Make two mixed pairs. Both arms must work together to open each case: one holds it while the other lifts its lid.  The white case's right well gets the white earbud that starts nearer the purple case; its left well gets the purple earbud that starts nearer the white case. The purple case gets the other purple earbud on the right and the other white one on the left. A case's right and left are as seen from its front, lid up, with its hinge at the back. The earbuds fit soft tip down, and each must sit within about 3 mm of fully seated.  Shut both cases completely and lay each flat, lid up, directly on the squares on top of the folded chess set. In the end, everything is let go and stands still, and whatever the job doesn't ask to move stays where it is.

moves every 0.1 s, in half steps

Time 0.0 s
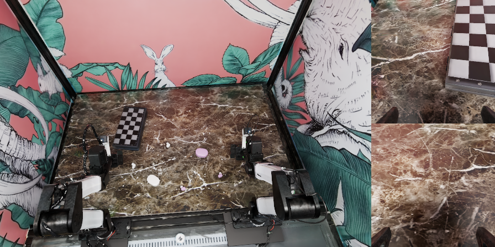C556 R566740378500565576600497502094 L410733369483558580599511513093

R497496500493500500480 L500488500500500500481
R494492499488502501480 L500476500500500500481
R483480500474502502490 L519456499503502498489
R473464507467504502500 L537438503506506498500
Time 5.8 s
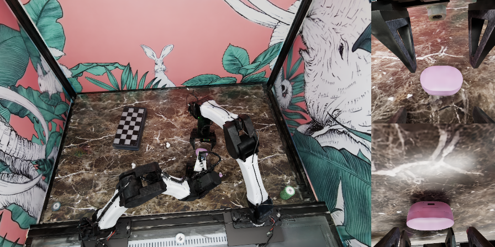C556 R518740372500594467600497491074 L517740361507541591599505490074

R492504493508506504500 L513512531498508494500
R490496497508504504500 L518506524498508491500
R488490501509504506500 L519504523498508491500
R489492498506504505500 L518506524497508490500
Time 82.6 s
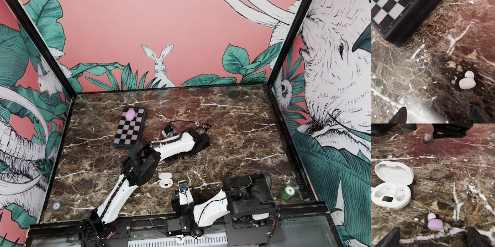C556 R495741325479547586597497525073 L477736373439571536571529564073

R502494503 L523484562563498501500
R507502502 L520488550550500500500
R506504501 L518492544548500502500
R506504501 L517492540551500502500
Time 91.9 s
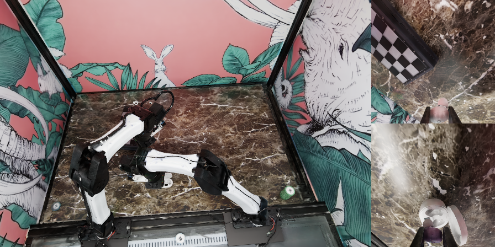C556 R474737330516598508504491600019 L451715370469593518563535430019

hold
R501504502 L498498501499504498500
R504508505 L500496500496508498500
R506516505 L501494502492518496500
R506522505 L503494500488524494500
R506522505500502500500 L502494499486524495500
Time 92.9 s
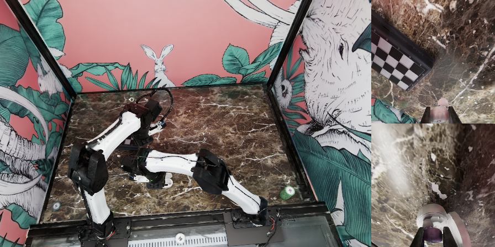C556 R475740331516598508504491600019 L451715370476596514552525418019

R501524502 L502506496486524495500
R503522500 L503504498490518497500
R506518501 L502500496493514498500
R506516501 L504500495497510500500
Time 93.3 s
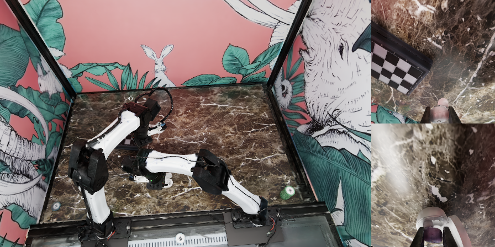C556 R475742331516598508505491599019 L451715370479597512547521414019

R506516501 L502500496497506500500
R503510500
R500506500
hold
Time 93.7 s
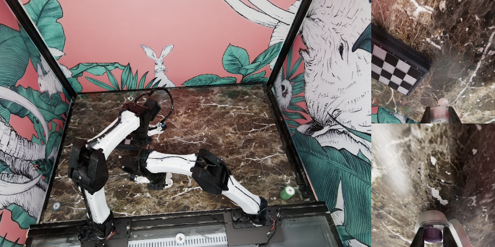C556 R475743331516598508505491599019 L451716370479597512545520413019

hold
hold
hold
hold
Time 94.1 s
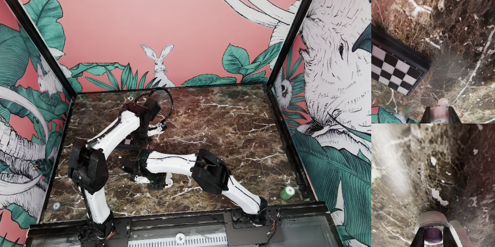C556 R475743331516598508505491599019 L451716370479597511545520413019

R500500500500500500514 L502498499
R500500500500500500508
hold
hold
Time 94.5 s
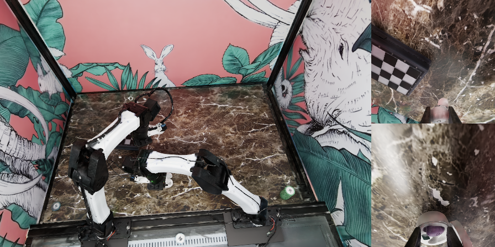C556 R475743331516598508505492600027 L451716370479597511545520413019

R502498499
R502496499
R501484494
R501472492
R504450489498500504500
R506428491497500510500
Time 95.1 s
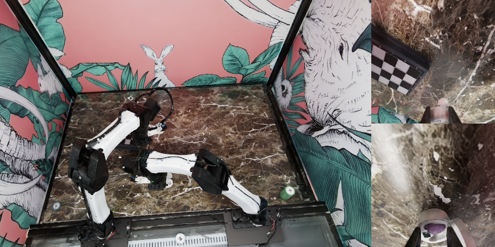C556 R476743330518598507505492600027 L451715370479597511545520413019

R511416502495498526500
R517404513492498540500
R533414531491494552500
R534432549490494560500
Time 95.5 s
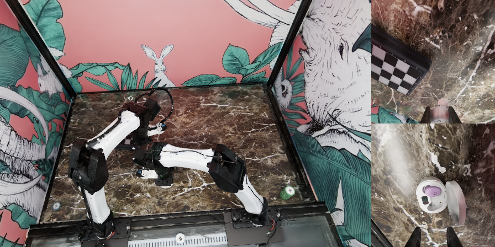C556 R484733332505600501507498600027 L451715370479597511545520413019

R513456538493492548500
R506466538494488546500
R505472541497486550500
R520472537496486548500
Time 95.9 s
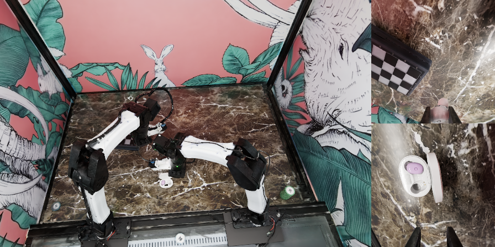C556 R493733338489599495506506600027 L451715370479597511545520413019

R528464551497488550500
R522462556498486554500
R524470552498484554500
R528476551498484554500 L505494494499504498500
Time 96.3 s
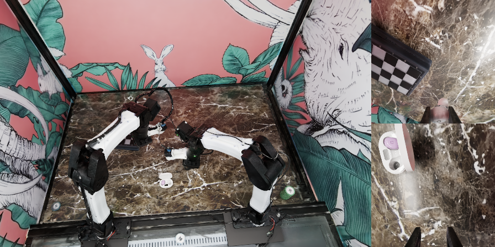C556 R503733347472595489506513599027 L451715370479597511545520413019

R528476551500482554500 L512488489497506500500
R522474546502482553500 L515484484496508498500
R523476545502482556500 L533486463495512496500
R522480543502482556500 L547492443492514496500
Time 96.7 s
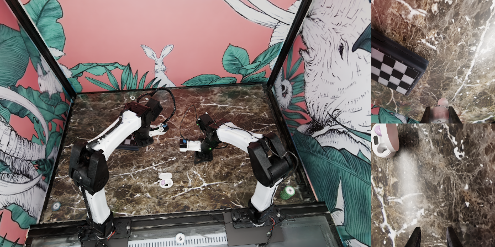C556 R512734355454587485502518598027 L454714368480597510542518411019

R515482534501482552500 L546494441492514496500
R507494527500482550500 L545502432492510496500
R502504516498482548500 L541516428492508499500
R498506511497484547500 L541522428492506499500
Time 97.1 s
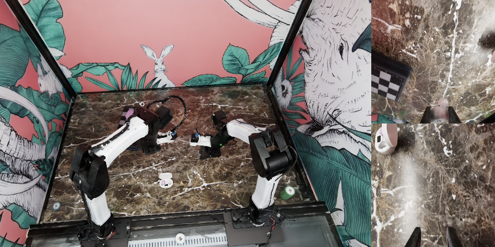C556 R517736360439576480495521598027 L463715358482598509535515408019

R494502509498486541500 L545528427492506499500
R489496508502490536500 L546530431493506498500
R486490505504490532500 L544530438496504498500
R485484503503494525500 L548534440498504497500
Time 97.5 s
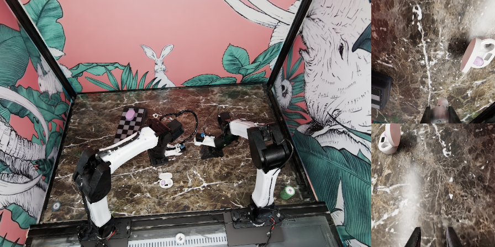C556 R518739361430568478489521597027 L471719348481598505530511405019

R486484501501494519500 L548538440496504495500
R486482501501496514500 L544540442496504495500
R488484501502498513500 L540542450495504496500
R490482503501500512500 L534544458
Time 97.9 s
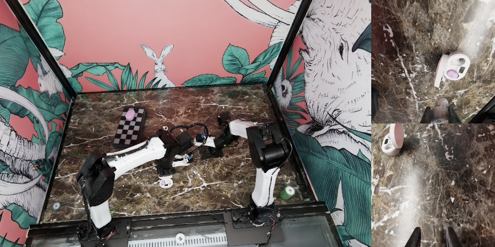C556 R518739361429566477487520597027 L479723339484599505526509404019

R490484503501500512500 L527546465494502499500
R491486502502500509500 L517548470494502502500
R494488502502500506500 L514546475492502503500
R496492501 L507536480494502502500
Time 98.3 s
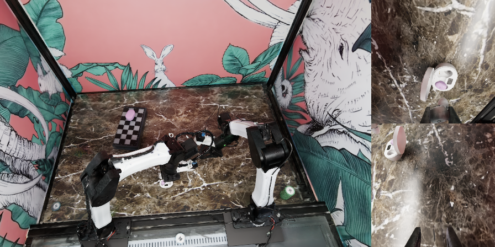C556 R516738361426563477486520597027 L483728336484599503525507403019

R498494501 L504534482495502504500
R500496500 L500534483495504504500
L500536483495504504500
L500538483494504505500
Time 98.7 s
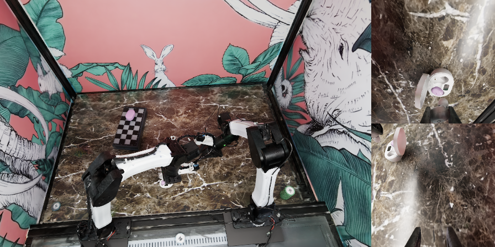C556 R516737361426563477486520597027 L484730334485599503524507403019

L500536483494504505500
L498532484494504505500
L495528486495502504500
L493522488495502504500
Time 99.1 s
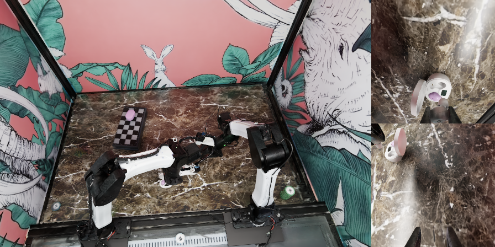C556 R516737361426563477486519597027 L485732334485599503523506403019

L492522489495502504500
L492520489495502504500
L492520489495502504500
L493516490495502504500
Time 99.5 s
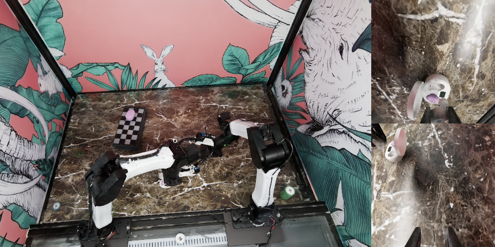C556 R516737361426563477486519597027 L484734333484599501523505403019

L496510495
L499504498
hold
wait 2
R500500500499500498495 L497504502
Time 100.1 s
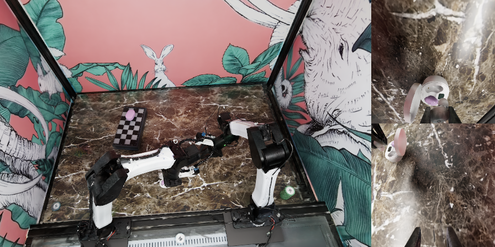C556 R516737361426563477486519597026 L484734332483599500522504403019

R500500500499500498495 L496510505
R500500500500500500493 L496516508501498502500
R501500502500500500493 L498520511
R501500502500500500493 L498518511
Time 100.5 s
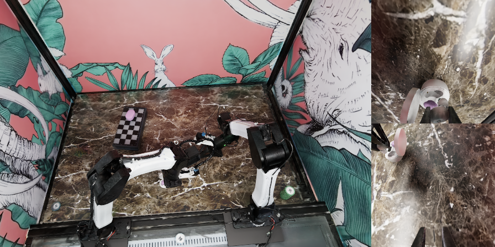C556 R516737361426563477486519597016 L484737332483598500522504402019

R500500500500500500493 L498516511
R500500500500500500494 L497516510
R500500500500500500495 L497516510
R500500500499500498495 L497514510
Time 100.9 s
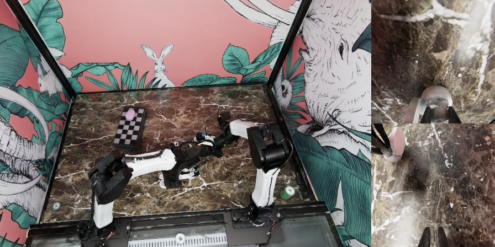C556 R516737361426563477486519597005 L484739332483599500522504402019

R501500502500500500495 L497514510
L497510510
L497504510
L497500510
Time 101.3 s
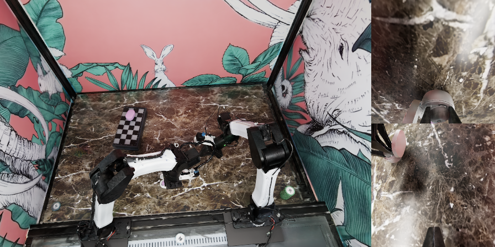C556 R516737361426563477486519597000 L484741332483599500522504402019

L496500511
L496500511
L494500509
L496500508
L498500504
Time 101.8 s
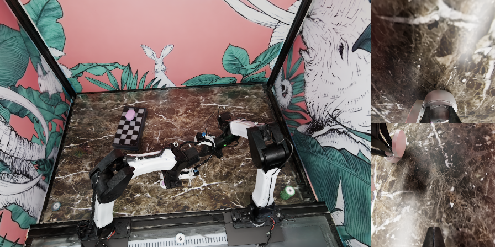C556 R516737361426563477486519597000 L484741333483599500523504403019

hold
hold
hold
L498498501500500500514
L498498501500500500508
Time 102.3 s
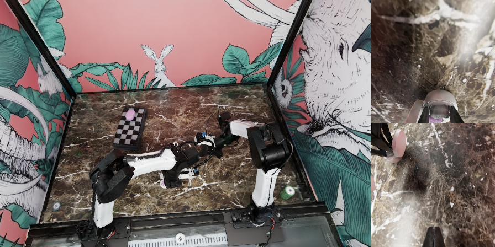C556 R516737361426563477486519597000 L484741333483599500523504403026

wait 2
L502496499
L500494497
L501480492
L502466489
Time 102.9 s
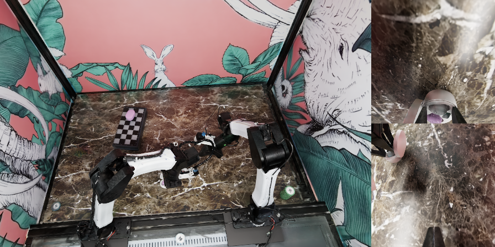C556 R516737361425563477486519597000 L483741333483598500523504403027

L502442486496498495500
L503420488493498488500
L506408491489496471500
L504410492480496460500
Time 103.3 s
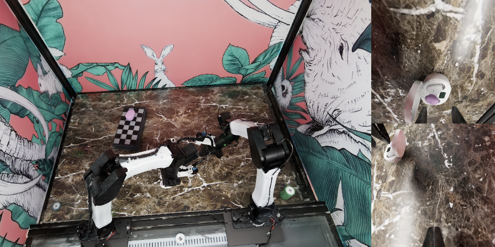C556 R516737361425563477486519597000 L483733333488599497524500403027

L495428494477496452500
L496444491476498448500
L494462485478502444500
L498472487482504439500
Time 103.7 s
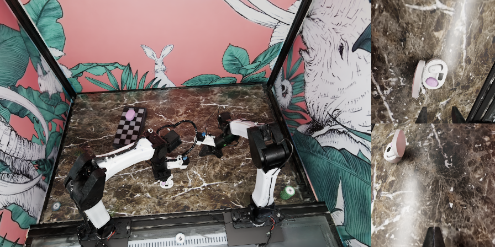C556 R516737361425563477486519597000 L477726334510599486528484405027

L500480493490506436500
L504482499496508431500
R490496493502500503500 L508486504505510429500
R478490487508500507500 L510488507511510427500
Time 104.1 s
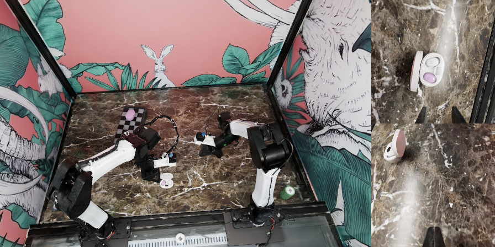C556 R516737362425563478486519597000 L471727333535592482524473407027

R454486472511500514500 L514490509516510431500
R434478457515500521500 L517490513520510433500
R429474461515500524500 L522484513522512442500
R422474468515502527500 L522484516524510445500
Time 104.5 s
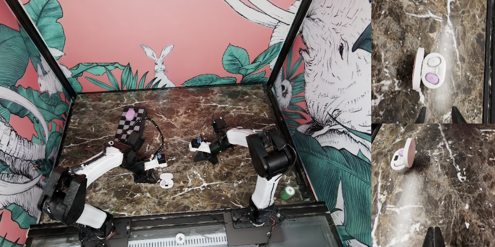C556 R509737354423560479484514598000 L468730333555582486518472406027

R417478475513502531500 L520484517525510447500
R416480470511502529500 L516488515526508448500
R415482468511498534500 L516490515529508449500
R421480477512498536500 L518488514530508450500
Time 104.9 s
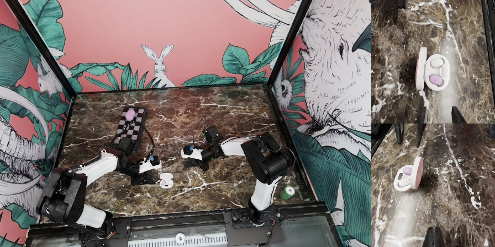C556 R498738347418553480482510598000 L466733333568572491514475404027

R429478481512496536500 L517484517530508453500
R446480490510498530500 L520478517526508461500
R458488491506496528500 L520484517530506460500
R466494491505496526500 L517494513529506459500
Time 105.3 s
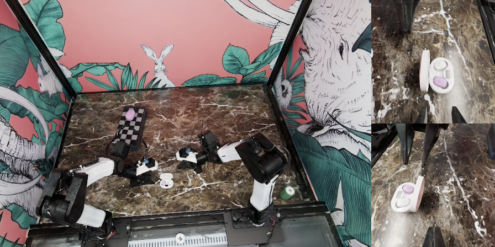C556 R491738346413544481481504598000 L466735334577563497510483402027

R473494487505494524500 L514494509524506465500
R481490487506494518500 L515490514525506467500
R487482492505496514500 L519484516526506468500
R490484493506496511500 L516490511525506469500
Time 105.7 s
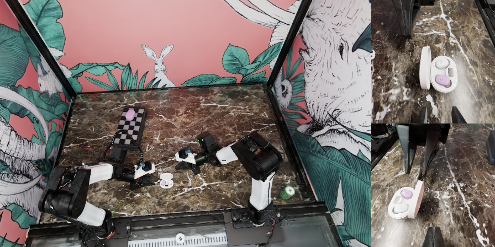C556 R489738346411540481480503598000 L465738334583556502510489401027

R493488490504496509500 L516492511521506472500
R493490490503496508500 L516484511520506473500
R494492492502496506500 L516484511521504475500
R495492496502498506500 L514484509521504475500
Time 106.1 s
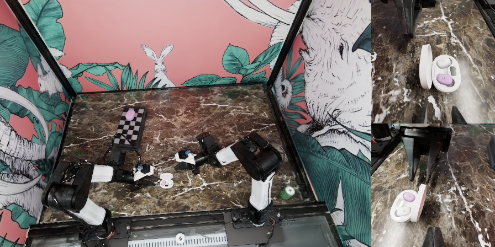C556 R488737345410538480479501598000 L465740334586551505509494401027

R499496498 L513484508516504478500
L512480509513506481500
L512474509511506482500
L512474506508506484500
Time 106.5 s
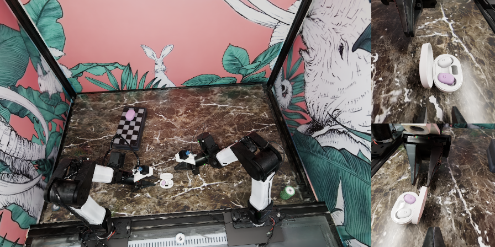C556 R488737344409537480478500598000 L465741335587548506509497400027

L514474505508506484500
L512476503508506487500
L511478504506504488500
L508484501506504491500
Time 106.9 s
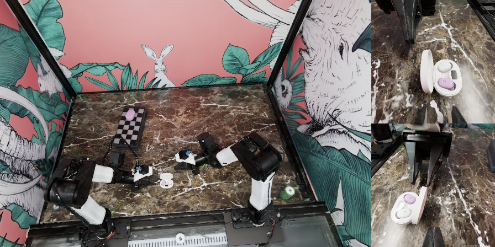C556 R488737345409536480478500598000 L466739335590544506507499400027

L507488502504502495500
L504494502
hold
hold
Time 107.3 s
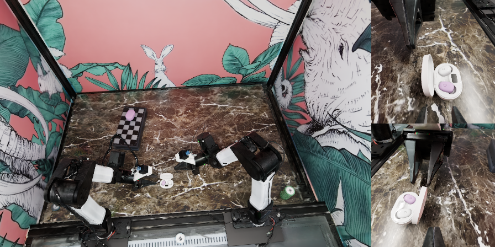C556 R488737345409536480478500598000 L466738335591542506507500400027

hold
R500502500 L500500500500500500540
L500500500500500500540
R499502498 L501502502500500500540
